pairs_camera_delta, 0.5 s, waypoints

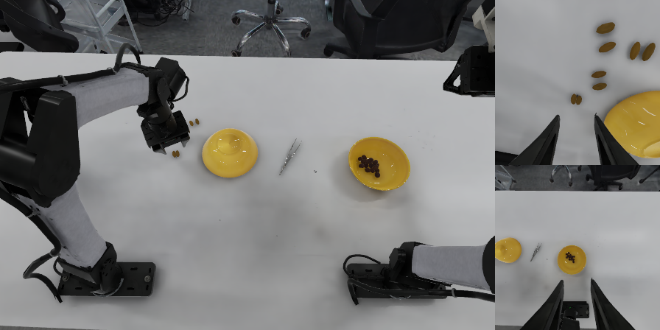R 361 -135 510, 0 -1 100, 100 1 0, 34. L -192 -47 779, 2 44 90, 90 -39 17, 45. Camera 715, -1 -46 -89

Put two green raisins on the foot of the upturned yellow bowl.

R: position x=+0 y=+1 z=+1 rotation rx=-0.2 ry=+0.1 rz=+0.1 grip=+1 | L: position x=-3 y=+3 z=+13 rotation rx=-1.0 ry=-1.0 rz=-0.5 grip=-1
